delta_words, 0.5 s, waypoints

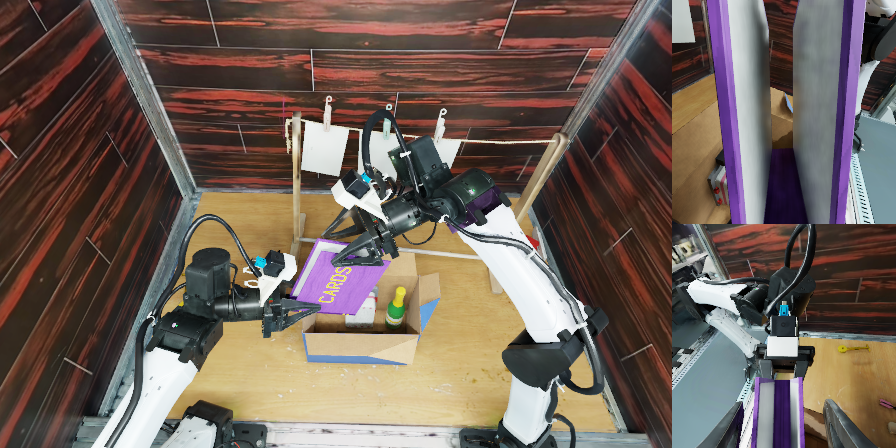R -4 470 328, -90 32 -30, -24 21 95, 60. L -44 586 292, 96 21 16, 20 -19 -96, 32. Camera 893, 0 78 63, 100 0 0

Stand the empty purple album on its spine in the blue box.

R left 11 up 2 near 5 tipaway 1 cw 2 close 1 L up 1 close 10
